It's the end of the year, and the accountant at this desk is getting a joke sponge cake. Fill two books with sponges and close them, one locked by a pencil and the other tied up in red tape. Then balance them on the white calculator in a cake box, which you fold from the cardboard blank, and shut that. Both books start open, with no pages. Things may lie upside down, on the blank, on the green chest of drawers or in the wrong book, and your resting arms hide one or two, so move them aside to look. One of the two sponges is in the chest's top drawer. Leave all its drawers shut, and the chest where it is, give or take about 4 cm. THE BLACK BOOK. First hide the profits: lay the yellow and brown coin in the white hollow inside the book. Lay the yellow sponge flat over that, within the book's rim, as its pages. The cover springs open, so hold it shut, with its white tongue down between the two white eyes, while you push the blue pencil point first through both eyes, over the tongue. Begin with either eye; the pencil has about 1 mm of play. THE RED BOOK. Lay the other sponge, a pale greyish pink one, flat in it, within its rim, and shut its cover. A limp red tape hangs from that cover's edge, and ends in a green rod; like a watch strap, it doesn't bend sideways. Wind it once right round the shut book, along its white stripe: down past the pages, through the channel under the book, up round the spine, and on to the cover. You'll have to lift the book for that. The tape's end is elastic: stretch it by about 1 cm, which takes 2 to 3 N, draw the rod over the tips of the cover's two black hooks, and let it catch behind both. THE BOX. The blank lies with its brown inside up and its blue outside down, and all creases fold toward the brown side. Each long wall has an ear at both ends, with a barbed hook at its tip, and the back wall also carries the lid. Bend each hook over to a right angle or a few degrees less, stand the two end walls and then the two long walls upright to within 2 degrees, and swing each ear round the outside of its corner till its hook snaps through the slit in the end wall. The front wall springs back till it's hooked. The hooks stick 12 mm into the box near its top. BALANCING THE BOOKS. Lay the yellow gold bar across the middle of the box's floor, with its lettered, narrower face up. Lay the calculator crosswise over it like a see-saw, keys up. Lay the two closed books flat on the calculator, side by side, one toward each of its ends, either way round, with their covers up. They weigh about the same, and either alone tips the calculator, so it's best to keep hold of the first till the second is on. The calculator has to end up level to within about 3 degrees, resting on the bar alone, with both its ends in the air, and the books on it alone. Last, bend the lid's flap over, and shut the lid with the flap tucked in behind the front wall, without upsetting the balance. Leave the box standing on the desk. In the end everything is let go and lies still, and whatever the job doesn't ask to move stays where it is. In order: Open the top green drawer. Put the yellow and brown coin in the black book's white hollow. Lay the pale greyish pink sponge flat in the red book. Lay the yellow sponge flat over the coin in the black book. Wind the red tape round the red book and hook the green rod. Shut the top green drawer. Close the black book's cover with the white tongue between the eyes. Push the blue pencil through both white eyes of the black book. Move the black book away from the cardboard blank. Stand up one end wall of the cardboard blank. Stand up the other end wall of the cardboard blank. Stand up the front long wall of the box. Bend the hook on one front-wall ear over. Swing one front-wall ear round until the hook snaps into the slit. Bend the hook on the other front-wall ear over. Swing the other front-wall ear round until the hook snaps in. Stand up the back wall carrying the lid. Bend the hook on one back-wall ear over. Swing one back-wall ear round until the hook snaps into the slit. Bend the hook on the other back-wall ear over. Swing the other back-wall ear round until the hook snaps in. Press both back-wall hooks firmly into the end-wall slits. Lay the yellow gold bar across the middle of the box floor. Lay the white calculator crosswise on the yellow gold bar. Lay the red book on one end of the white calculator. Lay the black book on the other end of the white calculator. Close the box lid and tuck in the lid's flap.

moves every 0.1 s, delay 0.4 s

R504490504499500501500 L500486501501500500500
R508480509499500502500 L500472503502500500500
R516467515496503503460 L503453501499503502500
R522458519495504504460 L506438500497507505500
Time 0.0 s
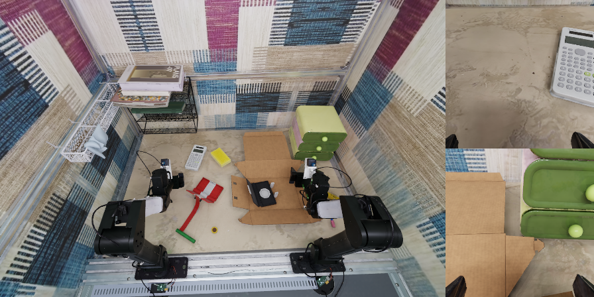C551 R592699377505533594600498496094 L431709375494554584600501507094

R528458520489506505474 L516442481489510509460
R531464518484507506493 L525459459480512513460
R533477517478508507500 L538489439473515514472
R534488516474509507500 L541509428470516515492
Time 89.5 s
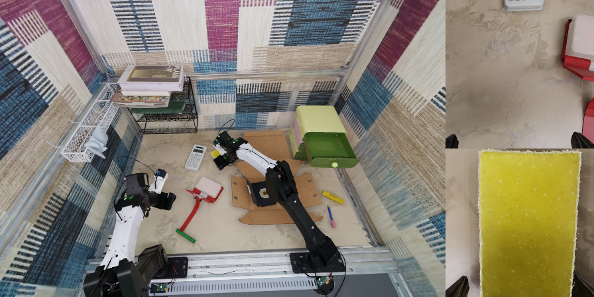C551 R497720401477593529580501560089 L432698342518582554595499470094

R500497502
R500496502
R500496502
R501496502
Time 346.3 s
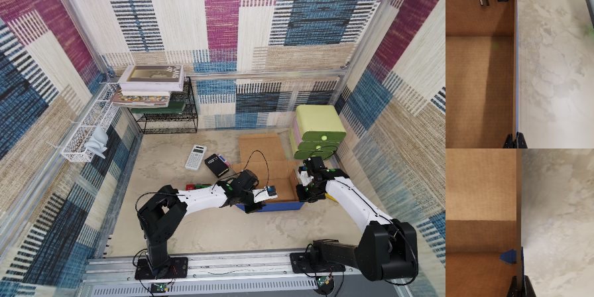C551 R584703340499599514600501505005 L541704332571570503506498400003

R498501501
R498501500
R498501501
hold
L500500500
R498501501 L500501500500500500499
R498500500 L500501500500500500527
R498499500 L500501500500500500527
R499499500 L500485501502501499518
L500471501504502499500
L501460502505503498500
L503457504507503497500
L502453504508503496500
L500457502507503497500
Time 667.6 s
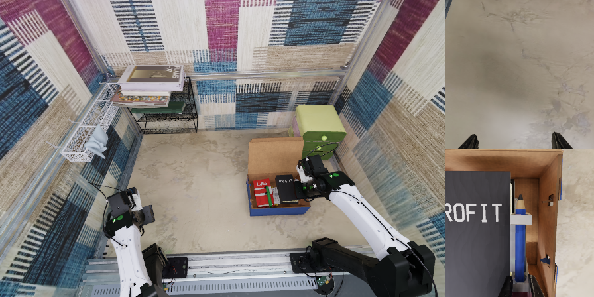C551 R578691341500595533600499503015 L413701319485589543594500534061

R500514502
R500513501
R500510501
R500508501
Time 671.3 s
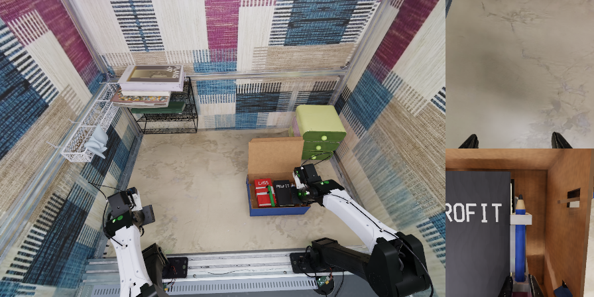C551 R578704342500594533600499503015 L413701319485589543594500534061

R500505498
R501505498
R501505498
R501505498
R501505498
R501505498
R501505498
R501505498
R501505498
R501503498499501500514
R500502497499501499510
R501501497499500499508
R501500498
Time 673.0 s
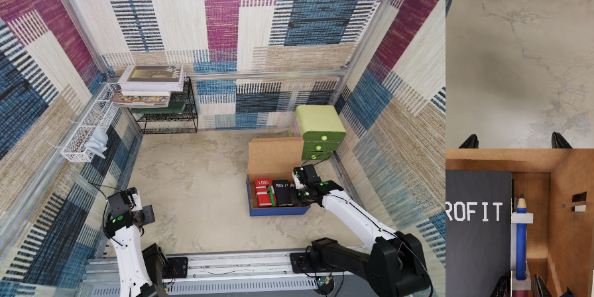C551 R577705343498594534600501503025 L413701319485589543594500534061

R500472499
R499467500
R494462499
R489459498
R484460497
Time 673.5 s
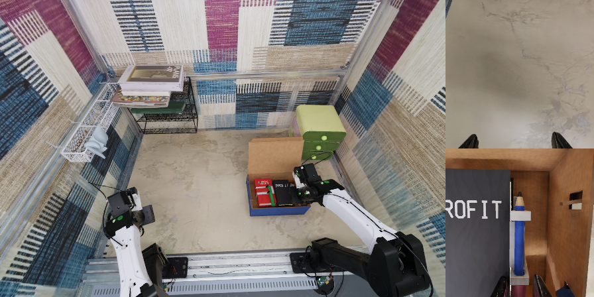C551 R577703342499594533600500503025 L413701319485589543594500534061

R483462497
R490477495497503498500
R499488494497504498500
R505495493497504498500
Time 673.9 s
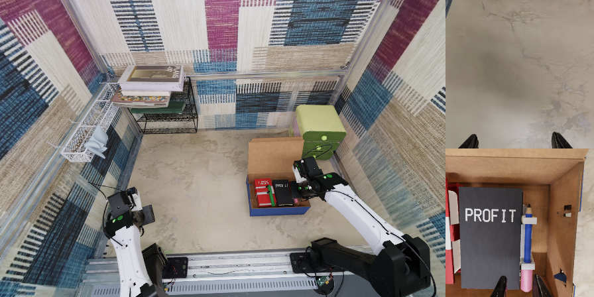C551 R574693344497594535600501505025 L413701319485589543594500534061

R505495495498503498500
R504494497
R503493498
R503493499
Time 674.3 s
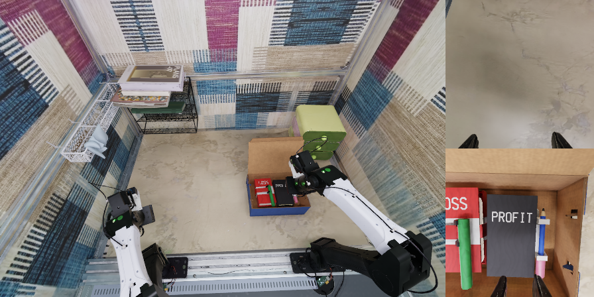C551 R569686344497594534600502504025 L413701319485589543594500534061

R503493499
R503493499
R503493499
R503492499
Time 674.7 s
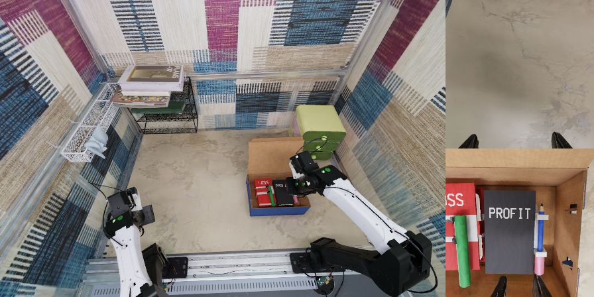C551 R570687343498594533600501503025 L413701319485589543594500534061

R503492499
R503492499
R502489504502505500500
R501485509502510501500
R500480516503517504507
R501478519503522506507
R501474521504528509510
R502472523505533511507
R501470526506536513500
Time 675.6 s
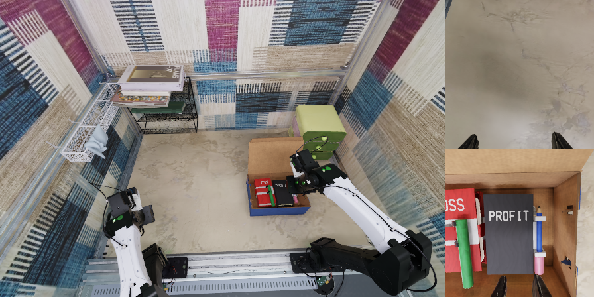C551 R570685345498594534600502498026 L413701319485589543594500534061

R501471527506537515500
R501471527506538516500
R501471527506538517500
R500471527506537517500
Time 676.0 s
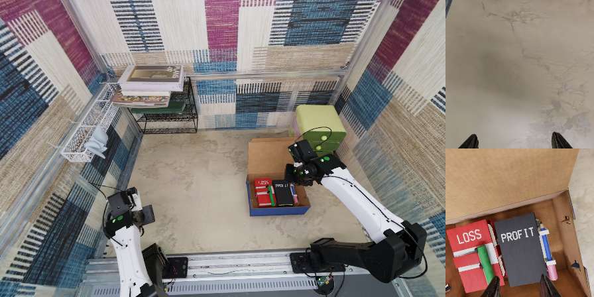C551 R568677353498592538596512474037 L413701319485589543594500534061

R500471527505537518500
R500471526505537518500
R501472526505537519500
R501472525505536520500
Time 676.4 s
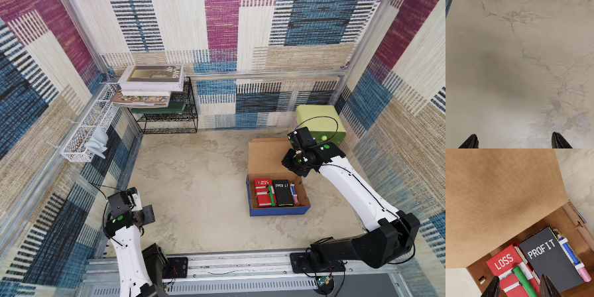C551 R566669363498589545578530445037 L413701319485589543594500534061

R502473525505536520500
R502476523504532518500
R502480519503529516500
R504486512502522512500
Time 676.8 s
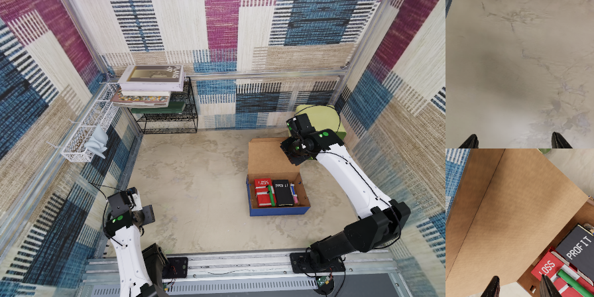C551 R564660372497586551548546425037 L413701319485589543594500534061

R505490507501517508500
R506494503500511504500
R506496501500508501500
R504496499500504500500
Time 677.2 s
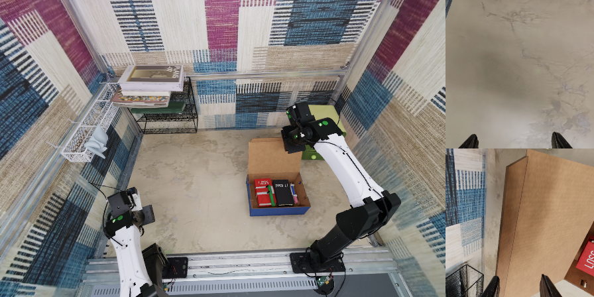C551 R563653380497583556515556419037 L413701319485589543594500534061

R502494497501501501500
R502494497
R502494497
R501494497
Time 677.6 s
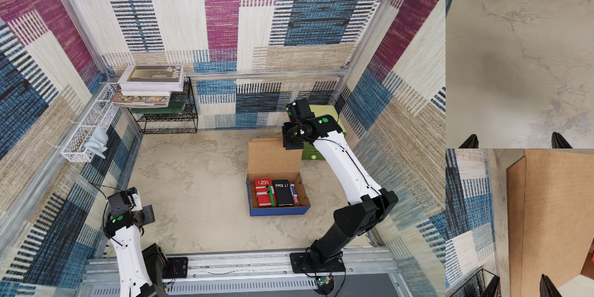C551 R563651382497582557503557418037 L413701319485589543594500534061

R501494497
R501494497
R502494498
R502494498
R502494498
R501494498
R501494497
R501494497
R501494498
R502494498
R500507505500499501500
R499517512498498501500
R499518513
R498520516
R497521517499497500500
R498517514
R499516514
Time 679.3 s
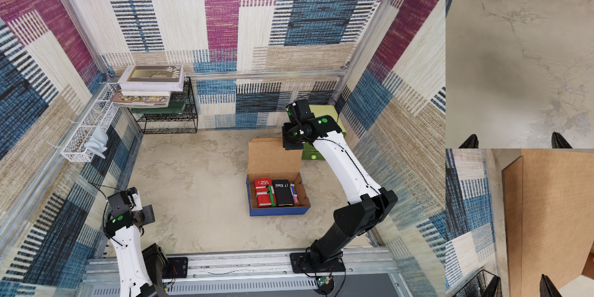C551 R563653383496582557501557418037 L413701319485589543594500534061

R499515513500498500500
R499515512
R499514511
R499511508
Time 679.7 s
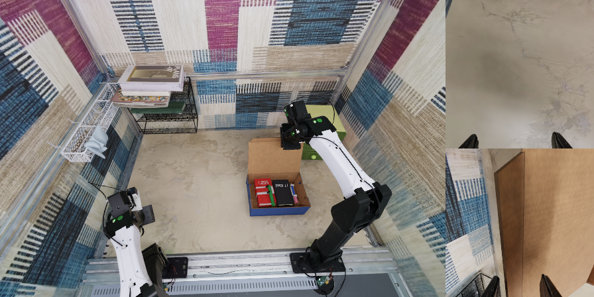C551 R562658387495583555501556417037 L413701319485589543594500534061

R500508506
R501500502
R503493499501499499500
R503494499
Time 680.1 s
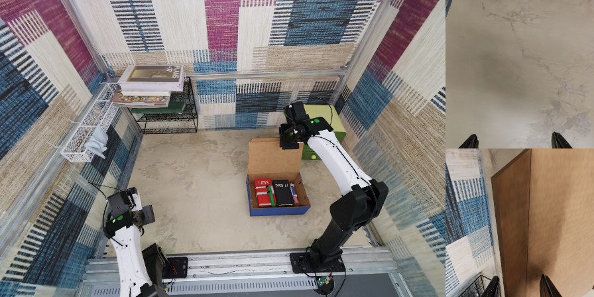C551 R562660389494583556501556417037 L413701319485589543594500534061

R502494499
R502494499
R502494499
R502494499
R502494499
R502494499
R502496499
R501497499
R501498499
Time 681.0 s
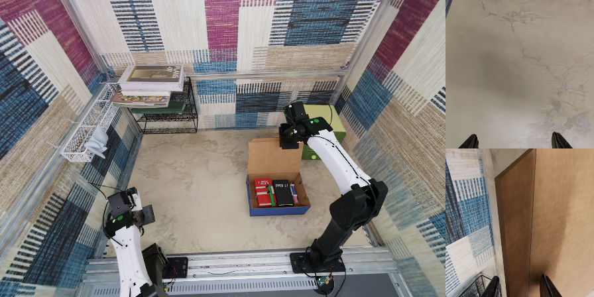C551 R562660390494583556501556417037 L413701319485589543594500534061

R501498499
R501498499
R501498499
R501498499
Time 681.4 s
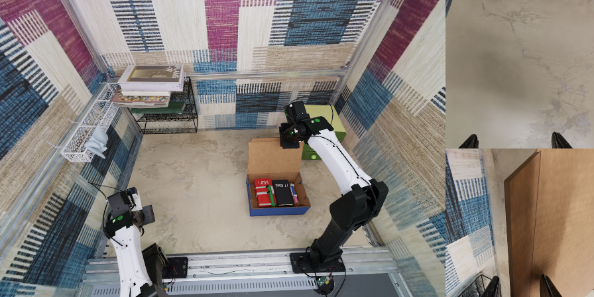C551 R563660390494583556502556417037 L413701319485589543594500534061

R501498499
R501498499
R500498499
R500498499
R502495497502500500491
R503491495504501500491
R503492495504501500486
R502496496503501500490
R501500499502501500490
R501505500501501499495
R501505499501501499493
R501504498501501500495
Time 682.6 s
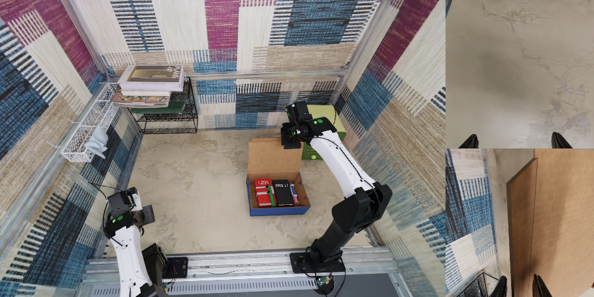C551 R563657388494581558502558419022 L413701319485589543594500534061

R501504496501501499494
R501506495
R501507494
R503507497
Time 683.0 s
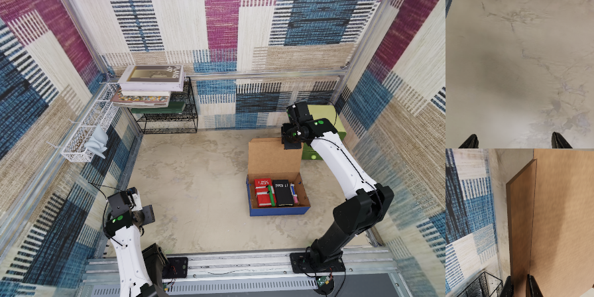C551 R563657388494580559502559419012 L413701319485589543594500534061

R502510498497501499500
R502513499495501498500
R501513498495501498500
R500512498496501498494
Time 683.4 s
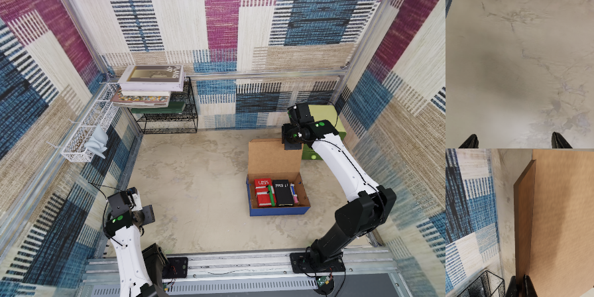C551 R564657388493579560501561421006 L413701319485589543594500534061

R501512498496501498494
R501511500496501499500
R501509503
R500509502
R499509502
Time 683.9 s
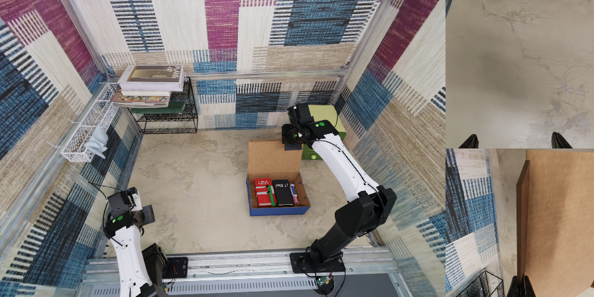C551 R564658387494580559501559420003 L413701319485589543594500534061

R499509502
R499509502
R499509502
R500509502
R500509502
R500509502
R500509502
R500509502
R500509502
R500508502
R501508502
R501508502
R500508501
R500508501
R500508501498501499514
R501508501498501499509
R501508501498501499506
R501505500
R501503500
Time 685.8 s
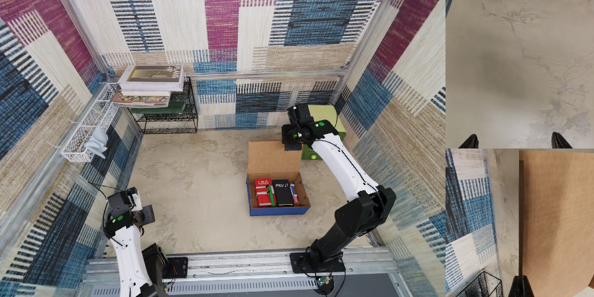C551 R564658387494581559501559419003 L413701319485589543594500534061

R501503500
R501503500
R501506502
R501508503
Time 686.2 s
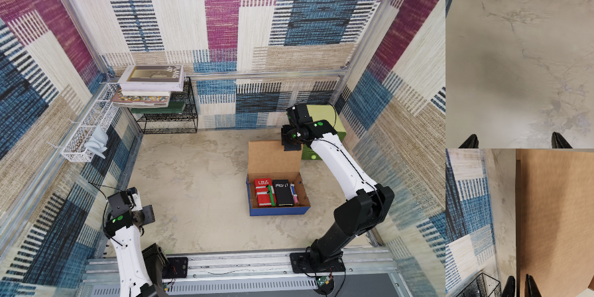C551 R564659387494581558502558419011 L413701319485589543594500534061

R501510505
R501509504
R500506504
R500504503
R500503503
R500504503
R499503503
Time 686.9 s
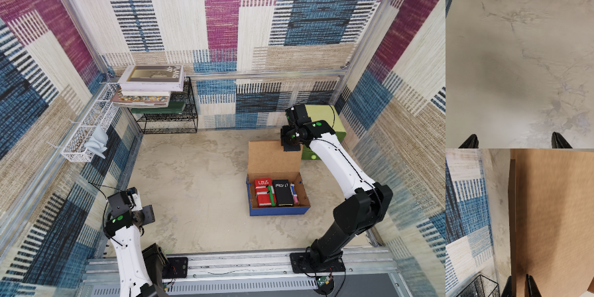C551 R564661388494582557502557418011 L413701319485589543594500534061

R499503502
R500503502
R500503502
R500503502
R500503502
R500503502
R500503502
R500502502
R501502502
R500501501
hold
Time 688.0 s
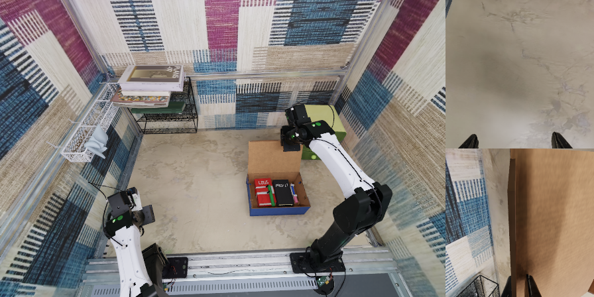C551 R564661388495582557502557418011 L413701319485589543594500534061

R500501501500500500489
R500501501500500500489
R500503498
R500504497
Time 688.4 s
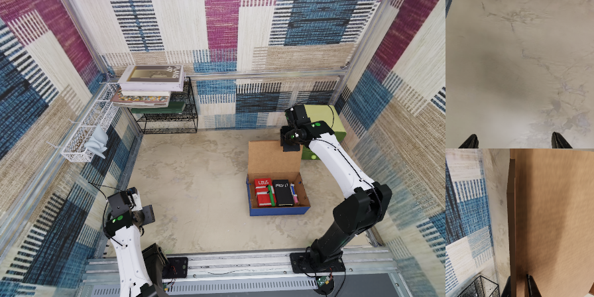C551 R564662388495582557502557418011 L413701319485589543594500534061

R500504497
R500504497
R499504497
R500504497
R500503497
R500504497
R499504497
R499503497
R500503497
R500503497
R500504497
R500503497
R500503497
R500503497
R501498494504500499499
R502493491510501499499
R503492489515501499499
R504489488516501499499
R504490488516501499499
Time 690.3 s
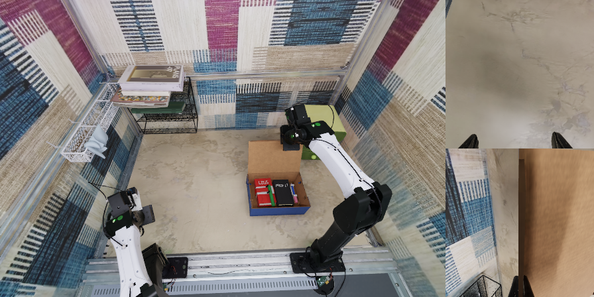C551 R564661389495580559501559419002 L413701319485589543594500534061

R504491489516501499499
R504492489516501499499
R504493488516501499499
R504493488516501499499
